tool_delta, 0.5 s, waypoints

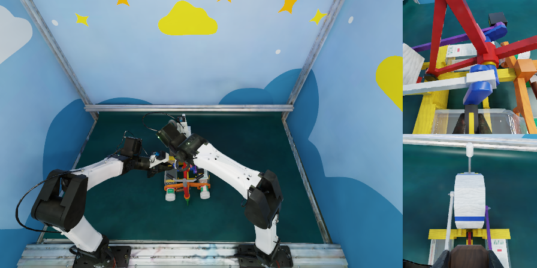R -70 648 472, -5 70 71, 100 0 7, 37. L -139 763 425, 86 49 13, 8 13 -99, 11. Camera 871, 0 78 63, 100 0 0

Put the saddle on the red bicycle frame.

R496501503499499500489 L500500500500500500489
